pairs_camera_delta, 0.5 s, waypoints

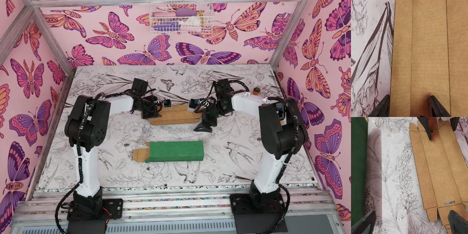R 94 15 950, -66 36 66, 9 -84 54, 91. L -79 -32 1036, 52 15 84, 8 97 -22, 51. Camera 877, 0 -54 -84

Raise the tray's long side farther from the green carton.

R: position x=+0 y=+0 z=+0 rotation rx=+0.1 ry=+0.1 rz=+0.0 grip=+1 | L: position x=-1 y=+4 z=+14 rotation rx=-18.1 ry=+0.1 rz=+0.9 grip=-1
